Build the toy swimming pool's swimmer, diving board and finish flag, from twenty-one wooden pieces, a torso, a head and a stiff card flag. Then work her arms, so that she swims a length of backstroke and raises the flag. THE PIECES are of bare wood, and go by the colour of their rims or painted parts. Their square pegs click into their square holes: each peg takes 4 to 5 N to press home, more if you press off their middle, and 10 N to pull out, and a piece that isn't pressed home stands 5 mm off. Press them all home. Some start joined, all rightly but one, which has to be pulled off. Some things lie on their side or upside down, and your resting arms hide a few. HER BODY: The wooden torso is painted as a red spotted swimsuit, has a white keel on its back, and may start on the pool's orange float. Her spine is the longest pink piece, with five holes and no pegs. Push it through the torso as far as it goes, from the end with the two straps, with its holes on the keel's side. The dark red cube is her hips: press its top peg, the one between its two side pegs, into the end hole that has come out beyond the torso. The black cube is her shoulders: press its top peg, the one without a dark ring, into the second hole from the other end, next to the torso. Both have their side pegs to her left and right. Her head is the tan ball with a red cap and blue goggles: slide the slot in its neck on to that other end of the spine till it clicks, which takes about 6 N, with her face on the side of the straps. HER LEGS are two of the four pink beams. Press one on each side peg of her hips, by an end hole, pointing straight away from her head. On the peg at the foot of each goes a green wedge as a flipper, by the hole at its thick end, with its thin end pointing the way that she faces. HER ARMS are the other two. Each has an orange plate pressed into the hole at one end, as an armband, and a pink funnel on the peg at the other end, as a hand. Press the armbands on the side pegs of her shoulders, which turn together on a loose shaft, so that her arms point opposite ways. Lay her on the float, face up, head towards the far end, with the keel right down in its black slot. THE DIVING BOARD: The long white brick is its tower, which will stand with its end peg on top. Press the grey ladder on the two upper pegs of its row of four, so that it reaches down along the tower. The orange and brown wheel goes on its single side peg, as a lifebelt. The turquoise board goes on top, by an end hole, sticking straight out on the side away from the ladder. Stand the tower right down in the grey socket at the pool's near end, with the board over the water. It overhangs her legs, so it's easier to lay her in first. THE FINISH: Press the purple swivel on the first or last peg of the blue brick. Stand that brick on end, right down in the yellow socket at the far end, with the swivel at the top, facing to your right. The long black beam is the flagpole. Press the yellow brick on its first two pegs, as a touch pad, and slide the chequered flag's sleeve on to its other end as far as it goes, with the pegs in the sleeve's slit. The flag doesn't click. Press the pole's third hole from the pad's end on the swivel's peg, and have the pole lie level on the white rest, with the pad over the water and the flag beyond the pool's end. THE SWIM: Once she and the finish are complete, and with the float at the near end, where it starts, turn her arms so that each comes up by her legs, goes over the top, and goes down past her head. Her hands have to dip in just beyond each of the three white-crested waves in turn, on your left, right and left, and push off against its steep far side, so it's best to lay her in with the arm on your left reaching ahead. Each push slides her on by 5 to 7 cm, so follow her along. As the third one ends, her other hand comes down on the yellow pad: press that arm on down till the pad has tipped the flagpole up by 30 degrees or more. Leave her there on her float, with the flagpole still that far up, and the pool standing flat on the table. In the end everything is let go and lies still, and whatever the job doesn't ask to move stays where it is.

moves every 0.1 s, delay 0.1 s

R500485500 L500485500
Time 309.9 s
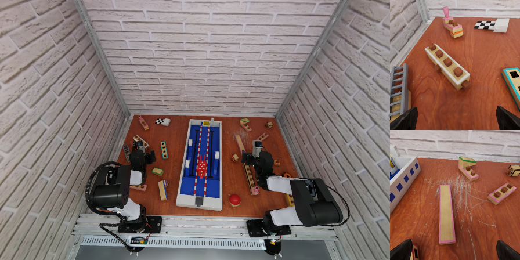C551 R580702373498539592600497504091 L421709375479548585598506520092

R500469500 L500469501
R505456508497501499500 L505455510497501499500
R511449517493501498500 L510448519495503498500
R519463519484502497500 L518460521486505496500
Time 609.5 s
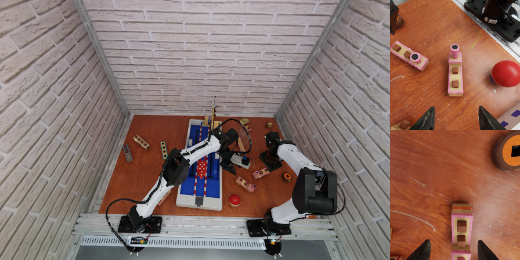C551 R601706350520597512540503408051 L556698337555573459440501420051

R494457549516470494500
R494458557519466493500
R494463563522463493500
R492468567523462493500
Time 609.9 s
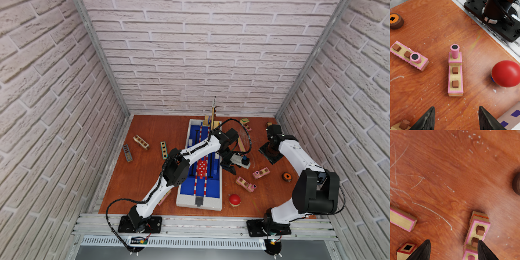C551 R600697363520593531563512423051 L556698337555573459440501420051

R491475571523461494500
R490478574524460494500
R491481576525460494500
R490481576526459494500
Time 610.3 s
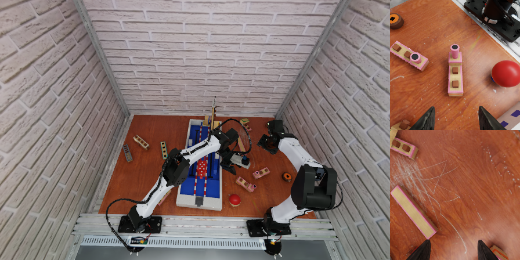C551 R599696380511586550586517451051 L556698337555573459440501420051

R489482578528459493500
R487483579529458493500
R486487578530458493500
R486489577531458494500
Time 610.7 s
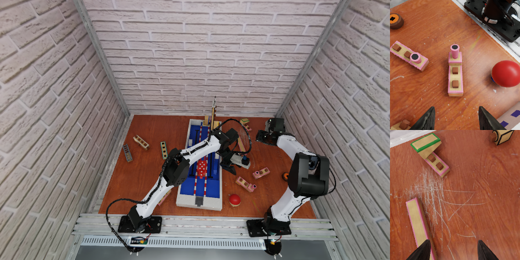C551 R599700398495577564597518486051 L556698337555573459440501420051

R486493574531459494500
R486495570531459494500
R486495561529463494500
R485494552526467495500
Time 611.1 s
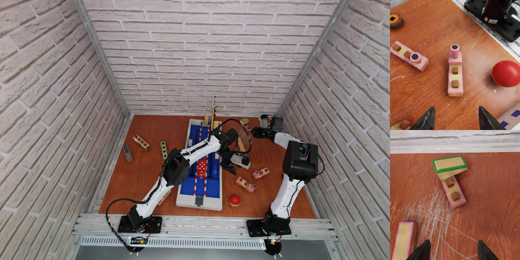C551 R598709417475565572597514521051 L556698337555573459440501420051

R486492541523473496500
R486491534520478497500
R488491526517483498500
R490492522514486499500
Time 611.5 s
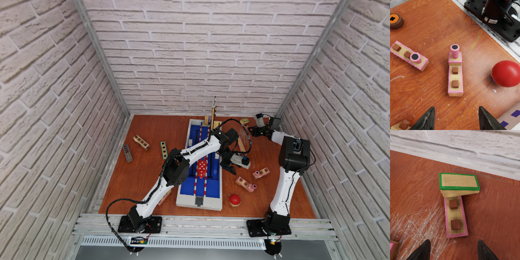C551 R596714426464557574592507540051 L556698337555573459440501420051

R491490519512489500500
R491489517511491500500
R492488514509493500500
R492488513509493500500
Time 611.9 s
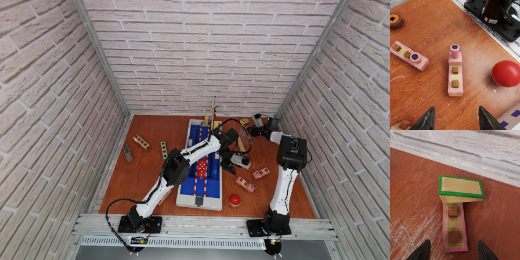C551 R595717429461555574590505543051 L556697337555573459440501420051

R493488512508494501500
R492488512508494501500
R493487510508494501500
R493486510508494501500
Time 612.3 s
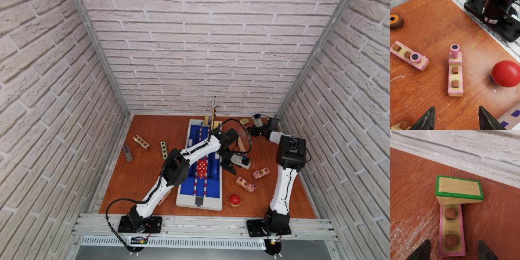C551 R596718430461555574590504544051 L556697337555573459440501420051

R493485509508494501500
R493485509507494501500
R493485508507494501500
R493485508507494501500
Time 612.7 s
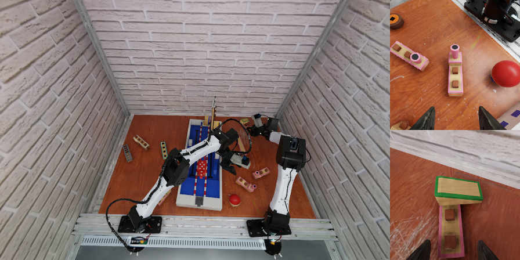C551 R596717431461555574590504544051 L556697337555573459440501420051

R493486507507494501500
R493487507507494501500
R493487507507494501500
R493487507507494501500
R493487507507494501500
R493486507507494501500
R494488507506495501500
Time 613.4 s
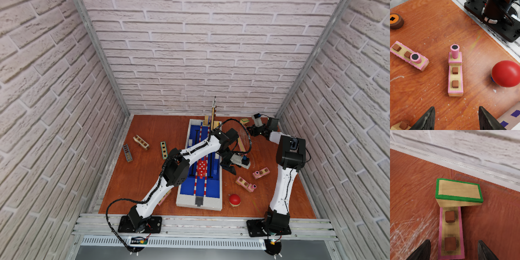C551 R595716431460553575589503546051 L556697337555573459440501420051

R496490505504497501500
R497494503503498501500
R497495502502498500500
R497496502
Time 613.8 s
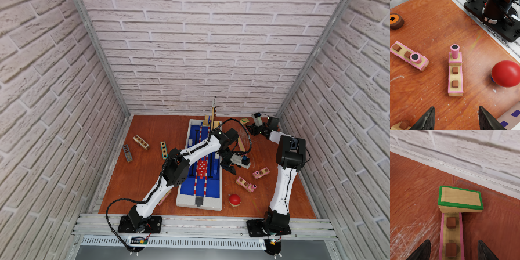C551 R595715432459551575588503547051 L556697337555573459440501420051

R497496502
R497496502
R497496502
R497496502
R497496502
R498497502
R498498501
hold
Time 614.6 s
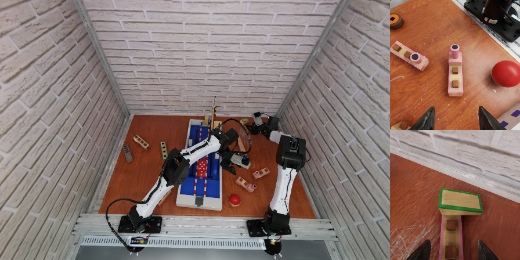C551 R594714433458550576588502548051 L556697337555573459440501420051

hold
hold
R495506504501499500500
R491511507501498500500
R489514510
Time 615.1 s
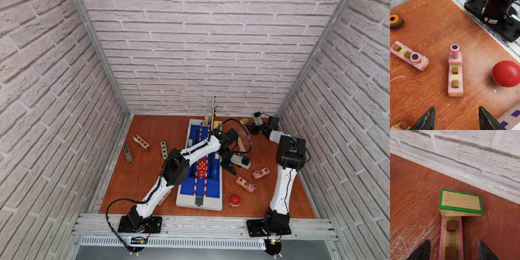C551 R594715434458550576588501548051 L556697337555573459440501420051

R488514510
R491509509
R495503507
R497501506
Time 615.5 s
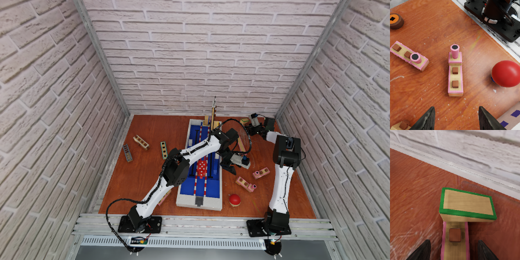C551 R591720436456550574586502550051 L556697337555573459440501420051

R498502506
R497504507
R496507507
R496508507
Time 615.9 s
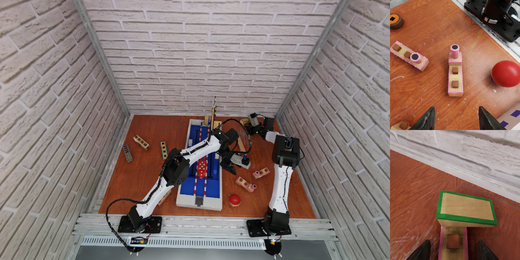C551 R591721437456549575586501551051 L556697337555573459440501420051

R497505505
R498502503
R500499502
R500498502
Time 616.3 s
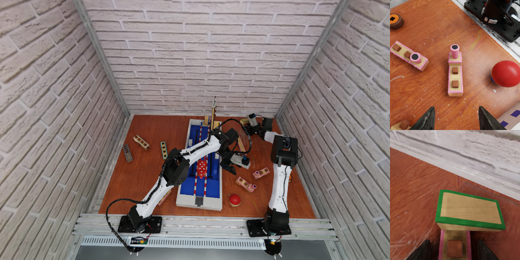C551 R590722438455549574586501551051 L556697337555573459440501420051

R500499502
R500499502
R500499502
R500499502
R500499502
R500499502
hold
R501499501
hold
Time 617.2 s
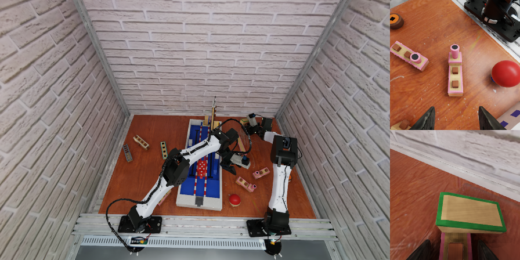C551 R589722439456549575587501550051 L556697337555573459440501420051

hold
hold
R501499500500500500460
R501499500500500500460
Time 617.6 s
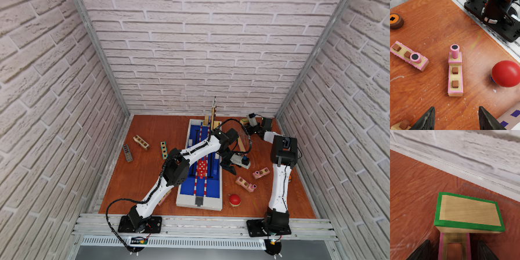C551 R590722439456550575587501550033 L556697337555573459440501420051

R501499500500500500467
R501499500500500500470
R500499500500500500470
R500499500500500500470
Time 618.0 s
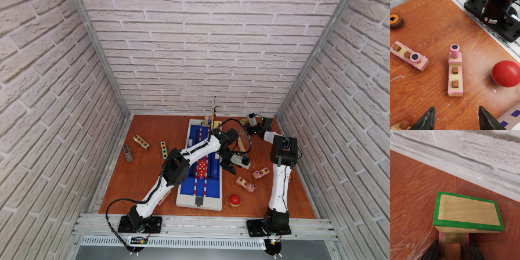C551 R590722439457550575587501549031 L556697337555573459440501420051

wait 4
R501484499
R501469499
R505465494500502500490
R510462489
R523464473502508500490
R534471457502512500490
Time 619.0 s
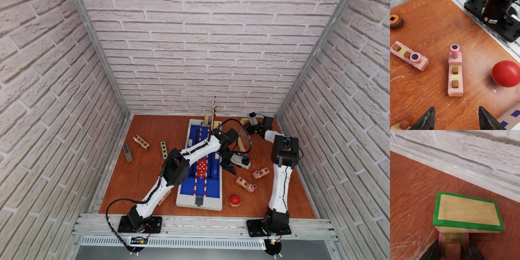C551 R590718436457551574587503549031 L556697337555573459440501420051

R542479442502516500490
R548479439505518499490
R543478438507518499490
R536476439509517498490
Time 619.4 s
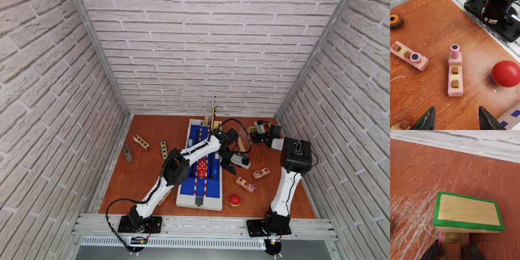C551 R601720412469556577594507533031 L556697337555573459440501420051

R527476446510515498490
R521478453510513497490
R517482467509510497490
R514487476508508497490
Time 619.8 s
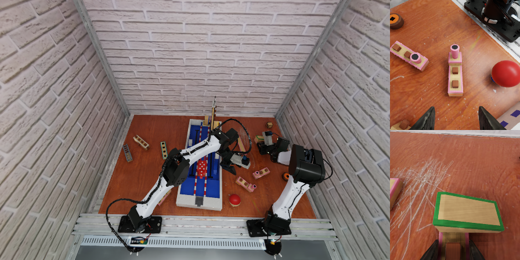C551 R606720394480555581598506520031 L556697337555573459440501420051

R511491487508505497490
R508496491507504498490
R507497496506503498490
R506500498505502498490
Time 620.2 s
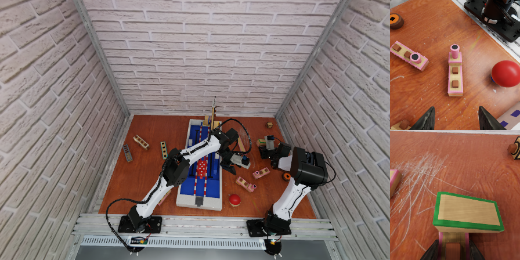C551 R607720391483551584598504517031 L556697337555573459440501420051

R506505498503502499490
R505509495
R504510494
R504508494
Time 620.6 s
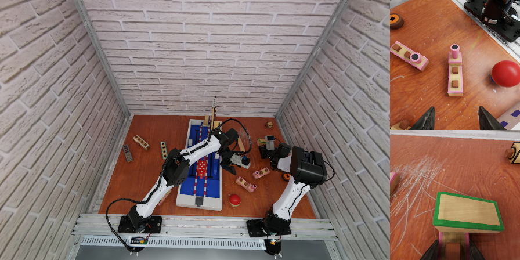C551 R607721392484550585598503517031 L556697337555573459440501420051

R504506494
R504505494
R504504494
R504503494
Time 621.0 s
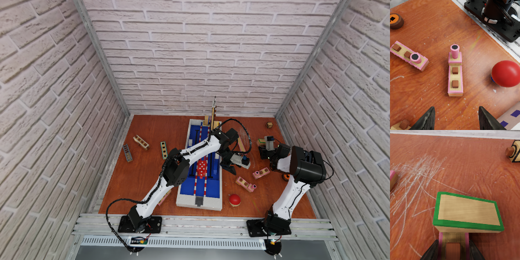C551 R608722392484549586599503517031 L556697337555573459440501420051

R504504494
R504504493
R504504493
R504504493
R504504493
R504504493
R503503495
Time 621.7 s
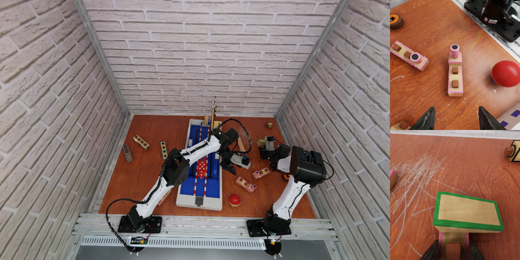C551 R608722391484549586599503516031 L556697337555573459440501420051

R502501498
hold
hold
R500501499500500500521
R500501499500500500521
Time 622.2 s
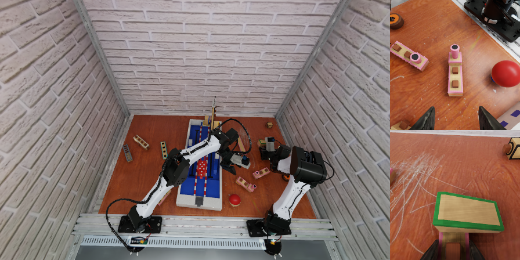C551 R608722391485549586599503516032 L556697337555573459440501420051

R500501499500500500519
R500502498
R499503498
R499503498
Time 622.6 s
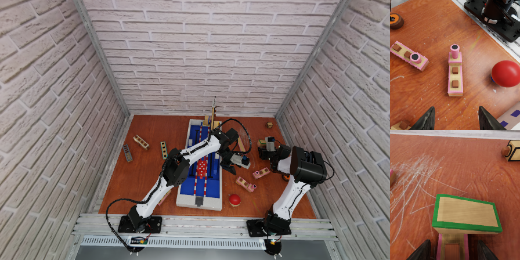C551 R609722391485548586599502516050 L556697337555573459440501420051

R499502498
R501489488 L492491502499497499500
R503475477 L484483503499493498500
R504463473499499500531 L472471507500487496500
R504453477501498499531 L467460512501482493500
R500463487500496499517 L463455516502478491500
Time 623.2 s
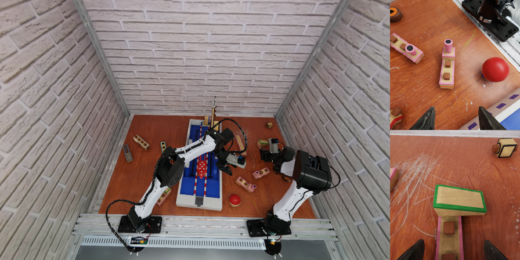C551 R612713385489548587599501512081 L546692336558572463449497414051

R496482490496496501500 L462456519503476490500
R499490504492496501500 L459462519502475491500
R505483519492496501500 L458467520501474491500
R516472542493497499500 L456470520501473491500
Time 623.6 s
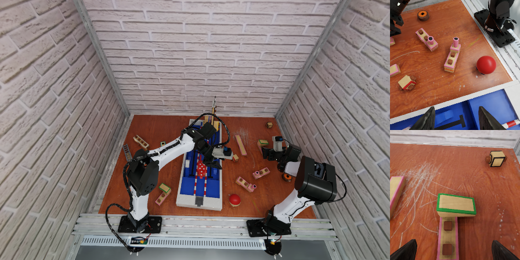C551 R614707385488551585599502513081 L529679339571568480472501404051

R521475554491497499500 L454472521501473491500
R523495556486497500500 L453473521501473490500
R522510552482498500500 L451474522501473490500
R520520547481499500500 L451479521501474490500
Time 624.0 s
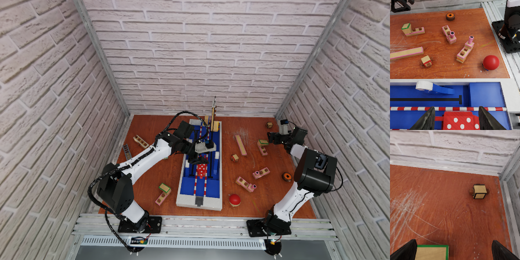C551 R624697408488552584599500514081 L511670343579562501500502400051

R519522544482499500500 L453482520501475490500
R517524540483499500500 L459486517501479491500
R514525536484498500500 L465489516501482492500
R508526527486498500500 L473491514502486492500
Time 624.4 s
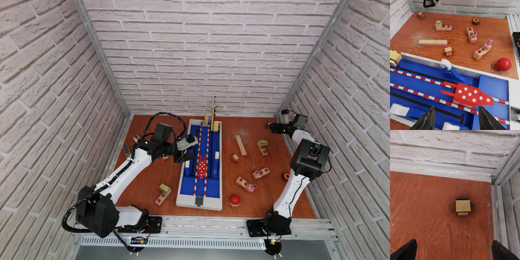C551 R635701425490561579599500512081 L495665347580556523526502403051

R503526519487497500500 L477494512502489493500
R498525511488497500500 L483495510502492493500
R495522508490497500500 L486495510502494494500
R492519505492497500500 L490496508502496494500
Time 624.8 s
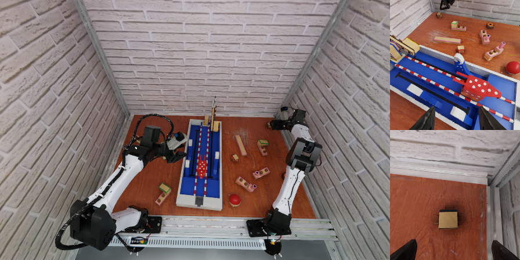C551 R639708432490566574599501512081 L487665350579552533538500408051

R491517504494497500500 L492496508502496495500
R490515504495497500500 L494497507503497495500
R490513504496497500500 L495496507503498496500
R490511503497497500500 L496496507503499496500
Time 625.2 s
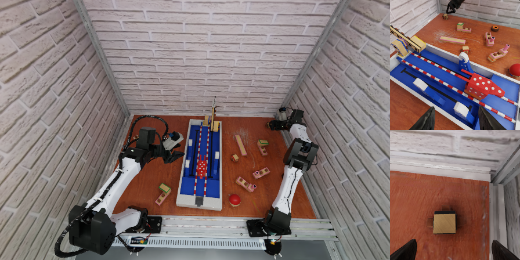C551 R639712434490569572599502512081 L483665350578550536543499410051

R490509503497497500500 L498496507503499497500
R490507503497498500500 L499497506502499497500
R490506504498498500500 L499497505502499497500
R490505502498498500500 L499497506503500497500
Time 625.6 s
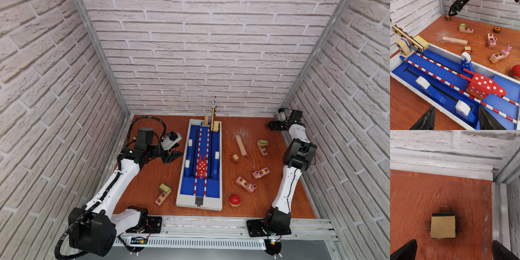C551 R639714435490569572599502512081 L482665351578550538544499410051

R490504501498497500500 L500497506503500497500
R491503501498498500500 L502497506503501498500
R491503501498498500500 L502496505502501498500
R491503501498498500500 L502496505502501498500
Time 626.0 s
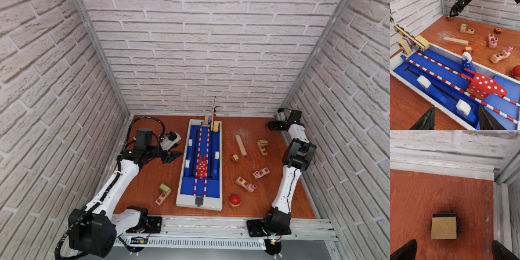C551 R639714435490569572599502513081 L481665351578549538545499411051

R491503501498498500500 L502496505503501498500
R491503501498497500500 L502496505503501498500
R492503500498498500500 L502496505503501498500
R494502499 L502496505502501498500
R494502499 L502497506502501498500
R494502499 L502498505
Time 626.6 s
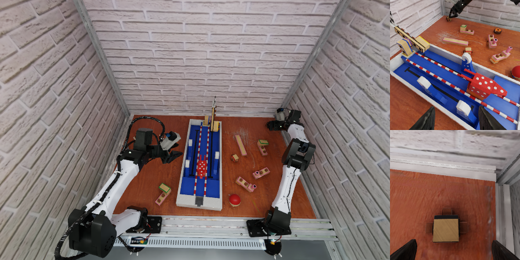C551 R638714436489569572599502513081 L481665351579548539544499410051

R494502499 L502498505
R494502499 L502498505
R494502499 L501499505
R495502499 L501499505
